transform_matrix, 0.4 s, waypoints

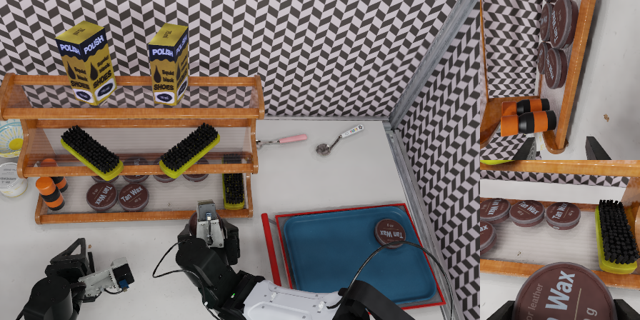R 368 -22 101, 88 9 -46, 11 -99 3, 72. L 333 226 75, 93 -5 -36, -36 -15 -92, 39. Camera 9 -3 895, 55 -11 -83, -6 -99 9
right matrix: 0.452 0.113 0.885 0.368 0.074 -0.993 0.089 -0.022 0.889 0.025 -0.457 0.101; gripper: 0.072
left matrix: 0.005 -0.359 0.933 0.333 -0.987 -0.154 -0.054 0.226 0.163 -0.920 -0.355 0.075; gripper: 0.039

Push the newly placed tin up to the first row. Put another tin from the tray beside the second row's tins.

right matrix: 0.359 0.272 0.893 0.402 0.108 -0.962 0.250 0.047 0.927 0.007 -0.375 0.083; gripper: 0.067
left matrix: 0.007 -0.360 0.933 0.333 -0.986 -0.156 -0.053 0.226 0.164 -0.920 -0.356 0.075; gripper: 0.040
